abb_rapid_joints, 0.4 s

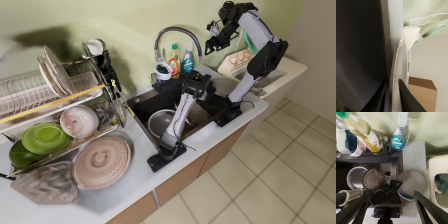R joints -14 77 99 -84 -6 -12, 279 -278 513, 47 0 -88, -2 -100 -1, 92. L joints -65 139 77 41 8 -78, 234 -336 222, 26 -90 -36, -6 -39 92, 27. Camera -248 393 885, 55 -37 -75, -56 -83 0
T_ROB_R: MoveAbsJ [-14.2,77.3,99.4,-84.2,-6.1,-11.5], vmax, fine, tool0;
T_ROB_R: g_MoveTo 92.0;
T_ROB_L: MoveAbsJ [-65.5,138.7,77.1,41.0,7.6,-78.5], vmax, fine, tool0;
T_ROB_L: g_MoveTo 27.0;

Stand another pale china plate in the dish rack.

T_ROB_L: MoveAbsJ [-65.4,138.3,77.0,41.2,7.8,-78.3], vmax, fine, tool0;
T_ROB_L: g_MoveTo 26.3;
